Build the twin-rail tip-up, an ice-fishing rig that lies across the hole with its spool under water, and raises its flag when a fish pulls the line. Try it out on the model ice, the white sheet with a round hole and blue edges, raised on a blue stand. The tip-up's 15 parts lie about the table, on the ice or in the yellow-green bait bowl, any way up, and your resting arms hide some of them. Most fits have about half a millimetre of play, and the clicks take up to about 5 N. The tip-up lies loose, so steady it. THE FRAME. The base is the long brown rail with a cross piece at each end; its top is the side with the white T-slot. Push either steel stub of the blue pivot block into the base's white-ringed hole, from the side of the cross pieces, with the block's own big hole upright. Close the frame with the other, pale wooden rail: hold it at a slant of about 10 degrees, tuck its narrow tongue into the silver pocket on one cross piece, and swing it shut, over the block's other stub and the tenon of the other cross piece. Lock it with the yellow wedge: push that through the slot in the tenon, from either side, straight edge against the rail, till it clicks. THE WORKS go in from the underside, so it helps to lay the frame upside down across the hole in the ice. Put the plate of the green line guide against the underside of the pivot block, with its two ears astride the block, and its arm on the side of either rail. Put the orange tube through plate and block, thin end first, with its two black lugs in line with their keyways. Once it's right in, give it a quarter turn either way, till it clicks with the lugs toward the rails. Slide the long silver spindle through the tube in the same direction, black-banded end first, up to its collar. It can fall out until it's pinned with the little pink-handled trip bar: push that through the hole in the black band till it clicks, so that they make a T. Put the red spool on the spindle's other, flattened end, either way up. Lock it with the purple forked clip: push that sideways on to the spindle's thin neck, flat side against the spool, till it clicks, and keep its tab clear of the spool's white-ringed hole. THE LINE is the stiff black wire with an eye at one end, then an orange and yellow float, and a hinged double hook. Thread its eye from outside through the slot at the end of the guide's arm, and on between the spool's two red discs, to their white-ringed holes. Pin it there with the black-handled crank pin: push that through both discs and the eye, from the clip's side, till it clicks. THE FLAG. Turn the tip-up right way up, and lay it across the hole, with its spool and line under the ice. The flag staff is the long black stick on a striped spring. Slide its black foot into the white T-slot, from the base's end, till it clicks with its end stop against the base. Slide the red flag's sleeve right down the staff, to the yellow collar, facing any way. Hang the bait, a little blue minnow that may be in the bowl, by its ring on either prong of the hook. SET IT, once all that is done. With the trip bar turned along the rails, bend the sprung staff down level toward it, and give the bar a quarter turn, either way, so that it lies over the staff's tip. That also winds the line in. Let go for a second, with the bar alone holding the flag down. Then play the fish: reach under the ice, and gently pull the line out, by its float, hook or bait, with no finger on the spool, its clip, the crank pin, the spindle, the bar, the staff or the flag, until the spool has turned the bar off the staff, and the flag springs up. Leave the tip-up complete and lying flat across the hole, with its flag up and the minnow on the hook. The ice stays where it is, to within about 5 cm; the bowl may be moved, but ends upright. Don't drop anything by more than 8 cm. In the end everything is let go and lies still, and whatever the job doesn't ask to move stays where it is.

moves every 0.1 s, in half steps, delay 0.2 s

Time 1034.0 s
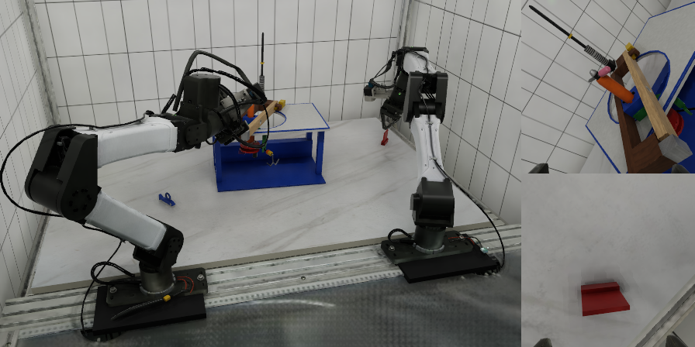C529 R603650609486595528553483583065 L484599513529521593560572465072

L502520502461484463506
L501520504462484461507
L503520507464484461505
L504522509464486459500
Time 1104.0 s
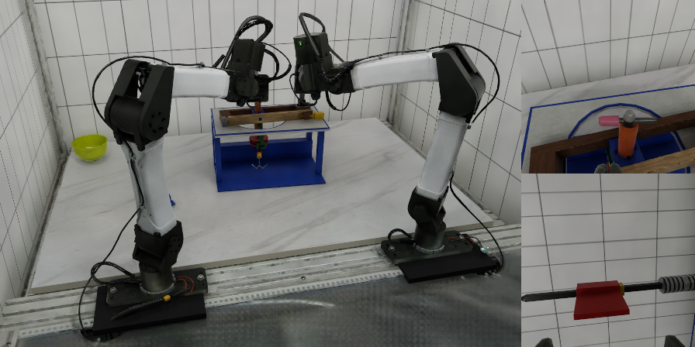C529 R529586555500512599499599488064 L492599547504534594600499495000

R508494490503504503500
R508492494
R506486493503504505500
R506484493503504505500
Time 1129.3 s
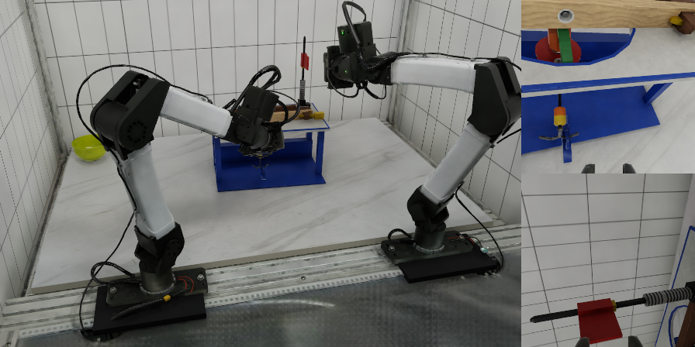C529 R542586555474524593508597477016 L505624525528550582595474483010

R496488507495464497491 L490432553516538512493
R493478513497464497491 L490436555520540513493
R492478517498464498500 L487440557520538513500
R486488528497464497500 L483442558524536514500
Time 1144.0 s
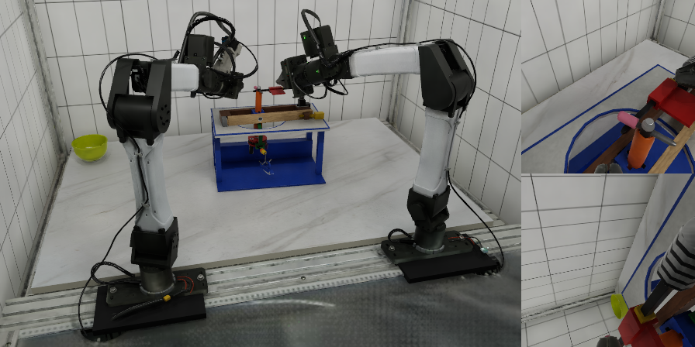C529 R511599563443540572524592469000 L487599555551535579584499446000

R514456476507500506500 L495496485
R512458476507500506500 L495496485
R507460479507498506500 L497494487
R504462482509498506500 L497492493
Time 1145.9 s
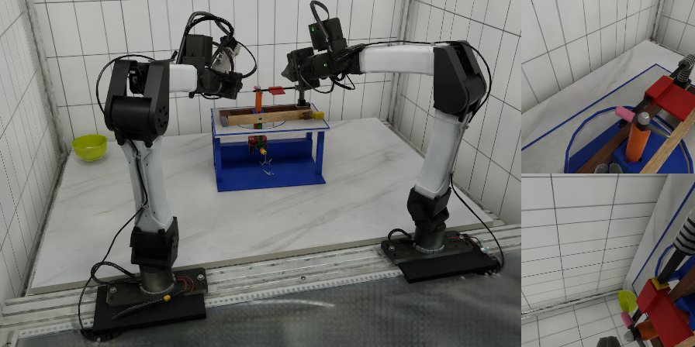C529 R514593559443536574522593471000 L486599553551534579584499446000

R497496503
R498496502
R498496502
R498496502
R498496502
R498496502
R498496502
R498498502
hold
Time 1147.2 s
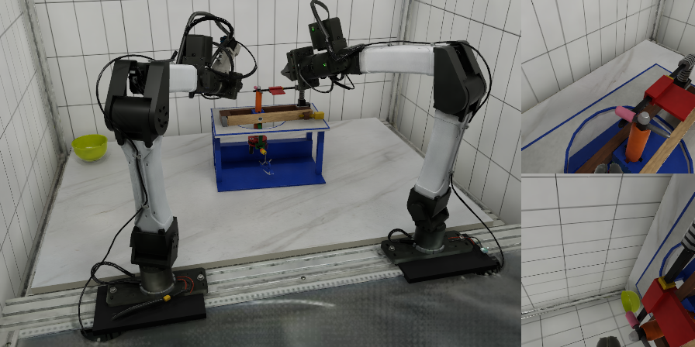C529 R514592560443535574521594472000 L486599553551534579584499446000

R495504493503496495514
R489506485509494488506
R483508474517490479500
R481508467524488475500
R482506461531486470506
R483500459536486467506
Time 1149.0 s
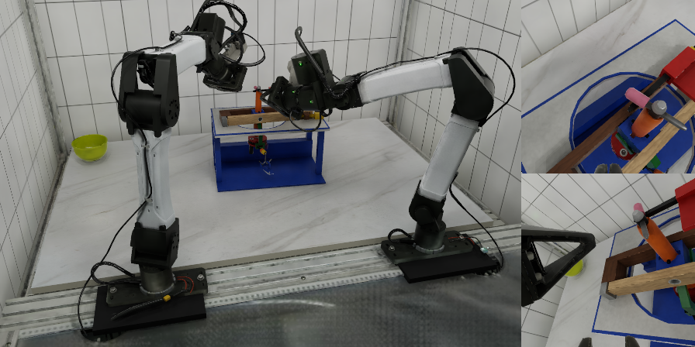C529 R501602530438529573571560537020 L486603554538566565587499451000

R505550487539498462506 L507566495488508510500
R505562497537500463505 L508550500490506506500
R503558505529502470500 L511524507
R505564507527504471500 L510520508
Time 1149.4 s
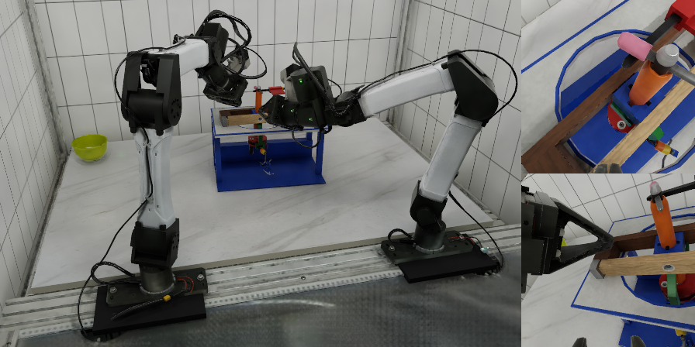C529 R502610525440526575578538549027 L485611551536573558585500447000

R508566508525504473500 L510520508
R513572507525504473500 L510520508
R519578508523504470500 L510520508
R523576509523504472500 L510520508
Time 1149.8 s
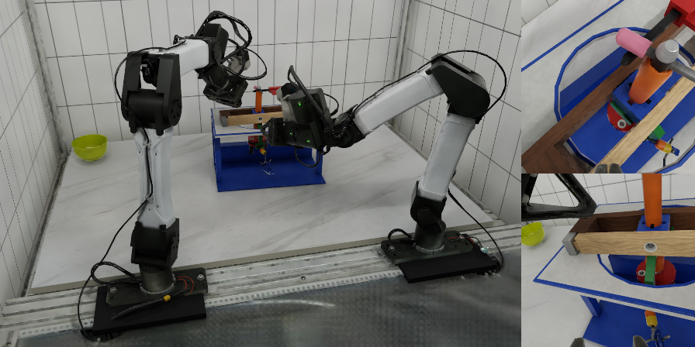C529 R504622525445527579583519552028 L485611551536573558585500447000

R523566509522504474500 L510516508
R514552518519504480500 L509508506
R505538526516504485500 L505498503
R500528529513502489500 L503490503
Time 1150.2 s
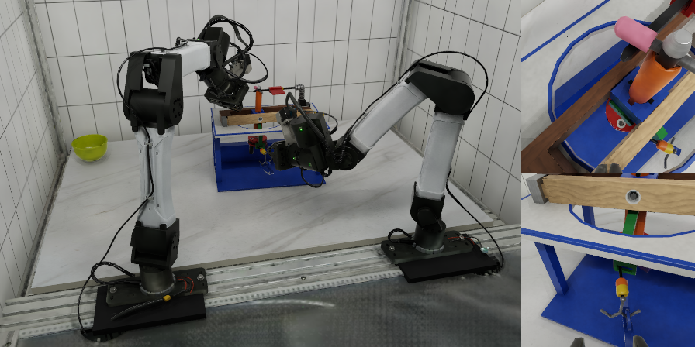C529 R507634526449528581585503552028 L486615551536575555585499447000

R502524527510502490500 L503490503
R502518529508502494500 L503490503
R496514526505502497500 L503490503
R492512525 L503490503
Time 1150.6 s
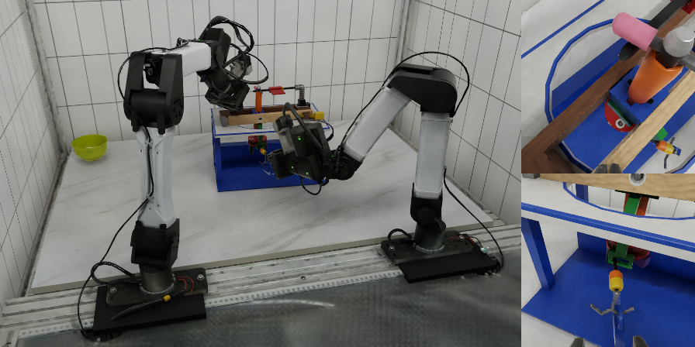C529 R507639528451526583585494552028 L486615551536575555584499446000

R488510524 L503492503
R484508525 L501490504
R480504524 L501492504
R479500522 L499492504
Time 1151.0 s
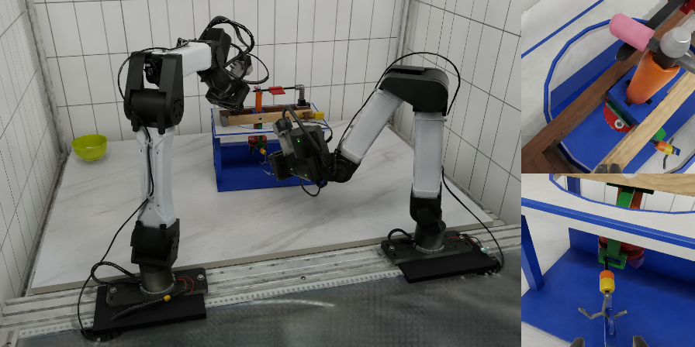C529 R508641531453525584586492551028 L486615551536575555584499446000

R484500517 L499492504
R487500511 L500492502
R490502510 L500492502
R490502510 L500494502
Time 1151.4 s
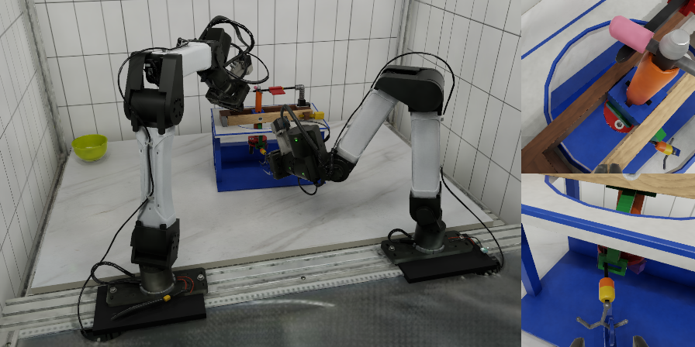C529 R506641533452525584586493551028 L486615551536575555584499446000

R490502510 L500494502
R490502510 L500494502
R490502510 L500494502
R490502510 L500494502
R492502508 L500494502
R495504503 L500494502
R498502502 L500494502
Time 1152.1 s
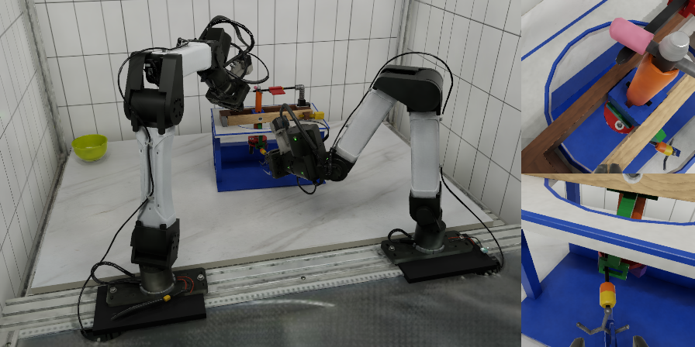C529 R505641534452525584586493551028 L486615551536575556584499446000

L500494502
L500494502
L500496502
L500496502
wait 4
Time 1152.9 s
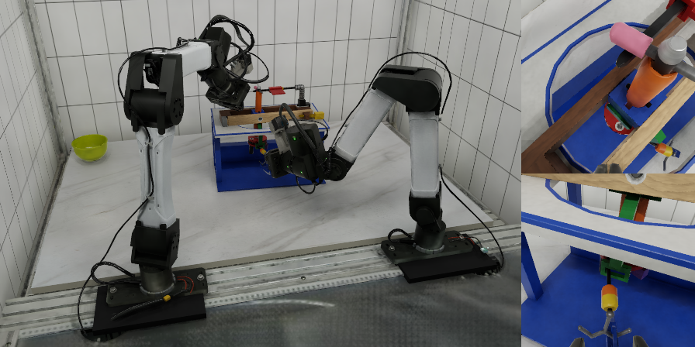C529 R505641534452525584586493551028 L487614552536575556584499446000

R496502507 L492500500
R491504514 L486502499
R487506522 L482504498
R485506521 L478508497
R491502514 L480508496
R491500512 L483514492
R489500512 L486516489
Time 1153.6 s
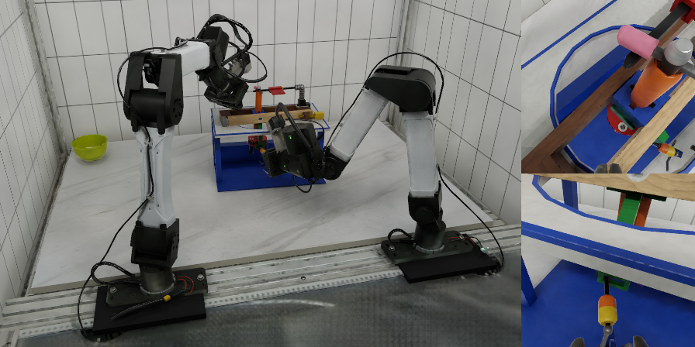C529 R503642538453526584586492550028 L485614552537574556584500446000

R490500510 L486516489
R492502510 L488510491
R492500510 L490506492
R491500512 L490508492
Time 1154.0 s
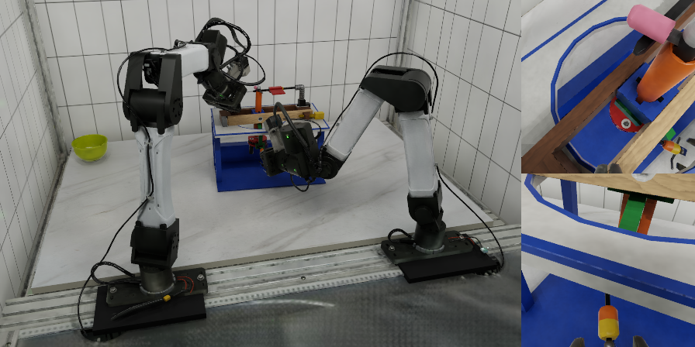C529 R502643540453526584586492551028 L484616552537575555584499445000

R492498510 L490510490
R495498505 L490508490
R495496503 L490504490
L490502492
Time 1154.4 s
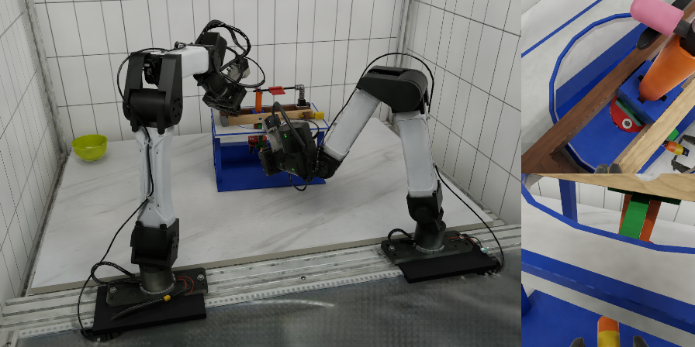C529 R501643542453526584586493551028 L484618552537575555584499445000

L490502490
L490502490
L490502488
L489502487
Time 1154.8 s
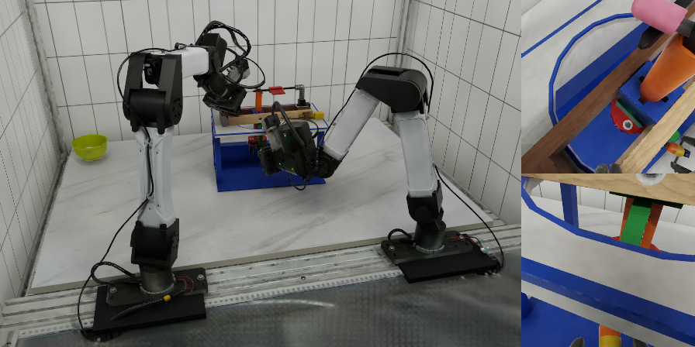C529 R501643542452526584586493551028 L485618553537574556584500445000

L489502487
L489502487
L489502487
L489502487
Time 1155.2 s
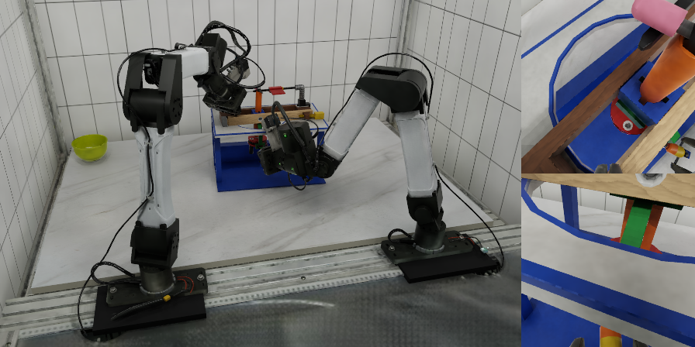C529 R501643542452525584586493551028 L485618553537574556584500445000

L490502488
L494502492
L497502495
L499502496
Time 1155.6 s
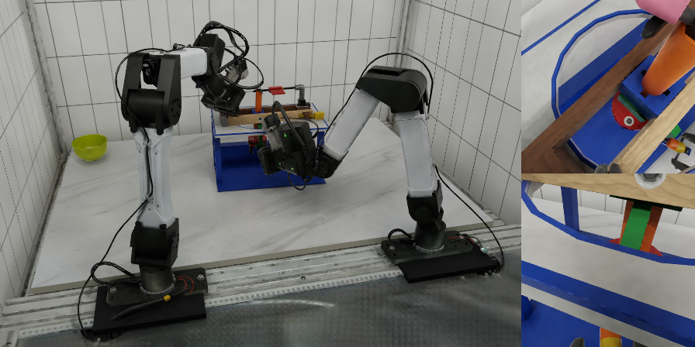C529 R501643542452525584586493551028 L483618552537574556584499446000

L499502496
L497502495
L499502496
L499502496
L499502496
L499502496
L499502496
L499502496
L499502496
L499502496
L499502496
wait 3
R502498500 L498502498500498502509
R502496502 L498504500
R502496502500500498495 L500504500
R502496500500500498495 L500506502
R500496500500500500495 L500506502
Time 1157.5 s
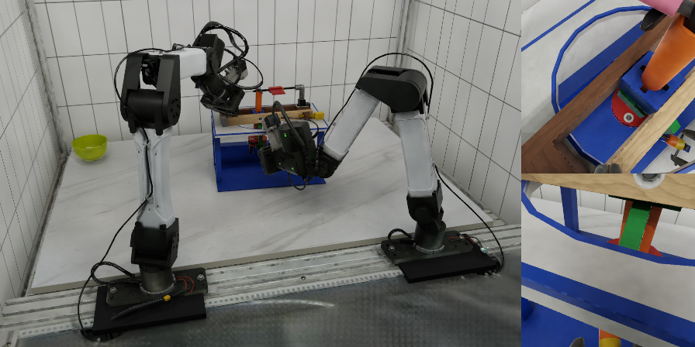C529 R501643542452525584586493551027 L483618551537574556584500446000

R500498500500500500495 L500508502
R500496500500500500495 L502508502
R500496500500500500495 L500508502
R500496500500500500495 L500508502
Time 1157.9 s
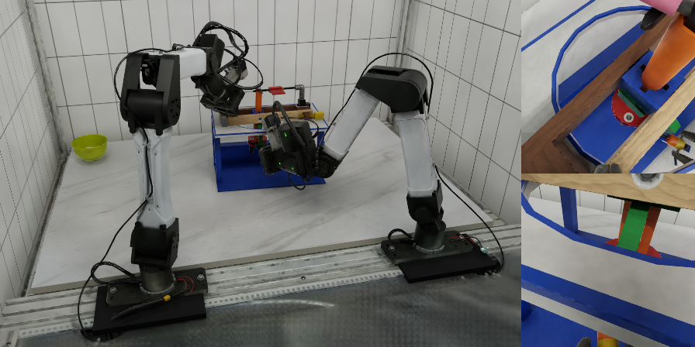C529 R501643542452525584586493551019 L483618551537574556584500446000

R500496500500500500495 L500508502
R500496500500500500495 L500506502
R500496500500500500495 L500508502
L500506502
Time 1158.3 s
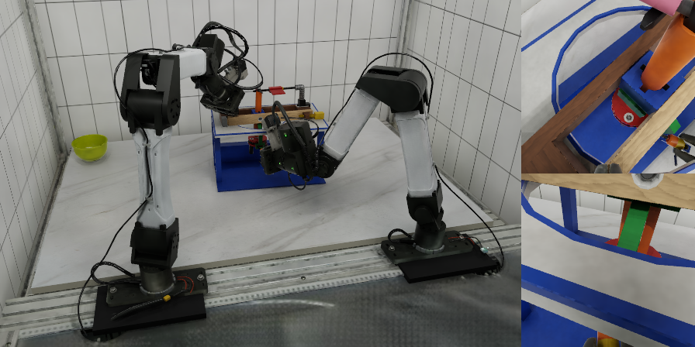C529 R501643542452525584586493551012 L483618551537574556584500446000

L500508502
L500506502
L502506502
L502506502
L500506502
L500506502
L502506502
L502508502
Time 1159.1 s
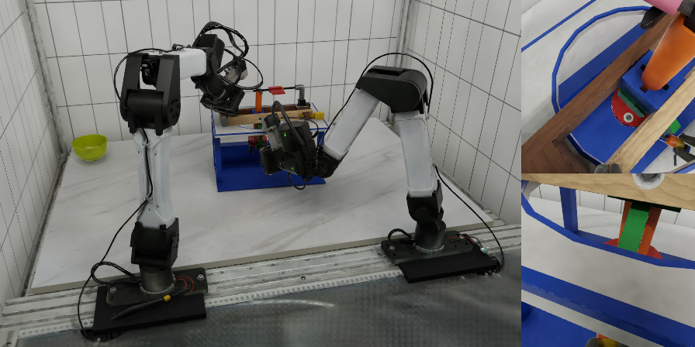C529 R501643542452526584586493551012 L483618551537574556584500446000

L502506502
L500506502
L500506502
L502506502
L502506502
L502508502
L500506502
L500508502
L502508502
L502506502
L500506502
L500506502
L502508502
L502506502
L502506502
L500506502
L500508502
L502506502
L502506502
L500506502
L500506502
L502506502
R500500498 L502508502
R503500497498498500500 L500508502
R505500495 L500510502
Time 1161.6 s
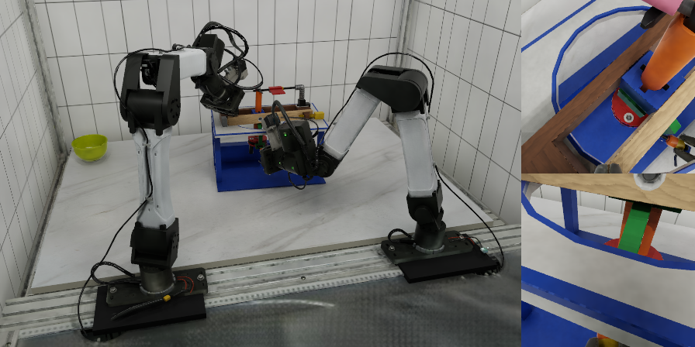C529 R501643542452526584586493551012 L483618551537574556584500446000

R505500495497498497500 L502510502
R509504496 L500512502
R510504494495502497500 L500510502
R510504494495504497500 L502510502
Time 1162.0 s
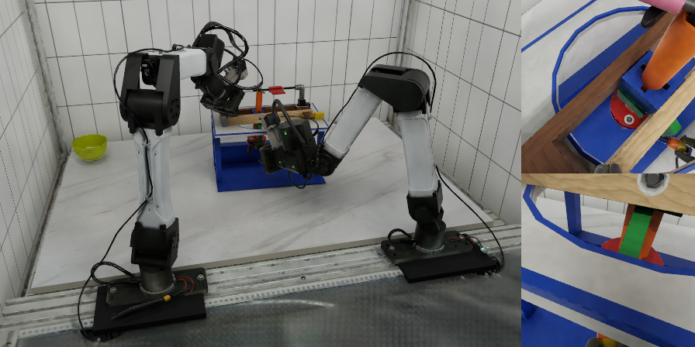C529 R501642541451527583585493553012 L483618551537574557584500446000

R510504494495506497500 L500510502
R510506494494508499500 L502512502
R509504496494512499500 L502510502
R509504498494514499500 L500510502
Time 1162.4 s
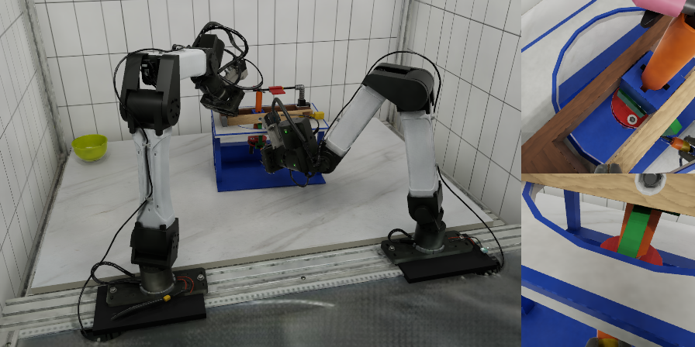C529 R501642541452529583585492553012 L483618551537574557584500446000

R505502495494516499500 L500510502
R501500494494522499500 L502510502
R502502492494526499500 L502510502
R503502495496522499500 L500510502
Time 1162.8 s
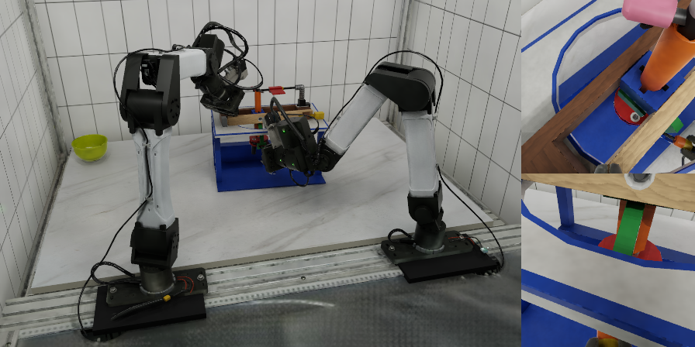C529 R502642541455531584587492549012 L483618551537574557584500446000

R508506500498518500500 L500510502
R510508502500514500500 L502510502
R507506504500512500500 L500510502
R503504503500510500500 L500510502
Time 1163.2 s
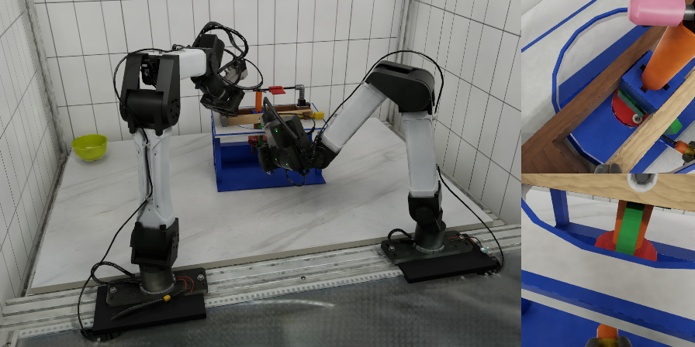C529 R502641540461533586590493544012 L483618551537574557584500446000

R502504500500508500500 L502510502
R502504500500508500500 L500510502
R502504500500506500500 L500510502
R502504500500506500500 L502512502
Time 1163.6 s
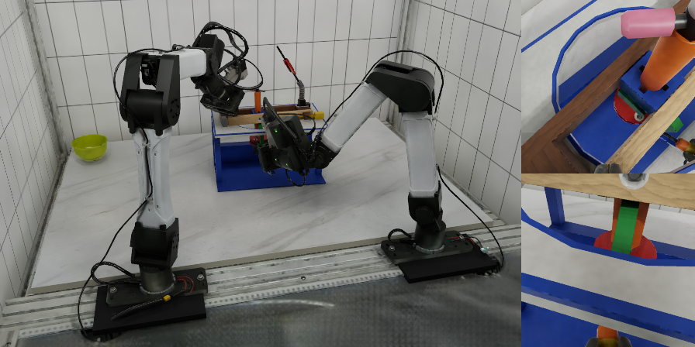C529 R502641540462533587590492542012 L483618551537574557584500446000

R502504500502506500500 L500510502
R500504500502506500500 L500510502
R500504500500506500500 L502510502
R502504500502506500500 L500510502
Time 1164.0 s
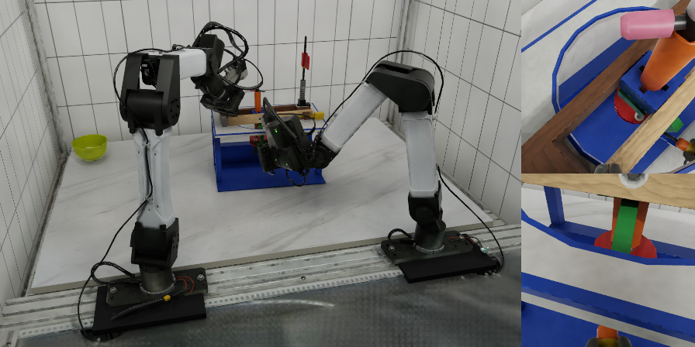C529 R502641540462533587590492542012 L483618551537574557584500446000

R500504500502506500500 L500510502
R502504500500506500500 L502510502
R500504500502506500500 L502510502
R500504500502506500500 L500510502
R502504500502506500500 L500510502
R502504500500506500500 L502510502
R500504500500506500500 L500510502
R500504500502506500500 L502512502
R502504500502506500500 L502510502
R502504500502506500500 L502510502
R502504500500506500500 L500512502
R500504500500506500500 L500510502
R500504500502506500507 L500510502498500502490
R502504500502506500507 L502510502
R500504500500506500505 L500510502
